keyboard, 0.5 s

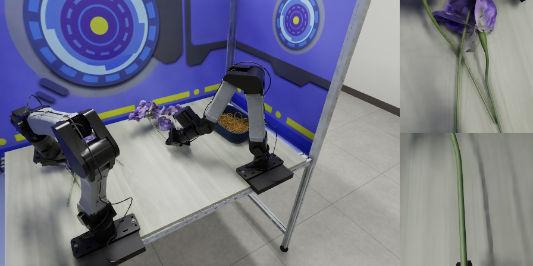R -140 729 954, -71 62 34, 70 55 45, 1. L -467 615 693, -7 91 40, 97 -2 22, 24. Camera 765, 0 58 82, 100 0 0

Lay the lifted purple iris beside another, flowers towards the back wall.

R> f13 x1 L> a11 f6 s8 e1 j1
